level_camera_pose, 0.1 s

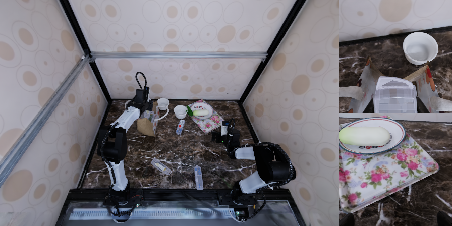R 353 821 520, -5 50 87, 100 -1 7, 95. L -138 704 666, 11 65 75, 99 1 -16, 39. Camera 892, 1 77 64, 100 -1 0
R588705380495550587600499507095 L465676416511565575599501484039

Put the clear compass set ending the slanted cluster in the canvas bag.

L466682416513567573598501483024
